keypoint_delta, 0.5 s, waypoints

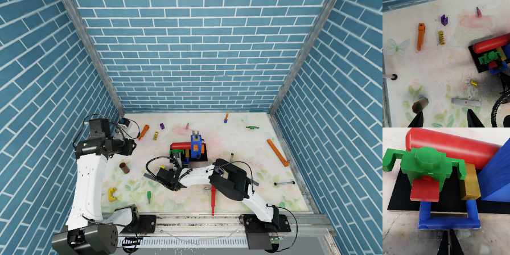R -60 839 409, 9 61 79, 98 -20 4, 0. L -287 600 401, 14 79 60, 97 0 -23, 48. Camera 861, 0 77 64, 100 1 0

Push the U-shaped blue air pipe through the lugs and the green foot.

R495503509497500500497501500 L500500500504500499496500501
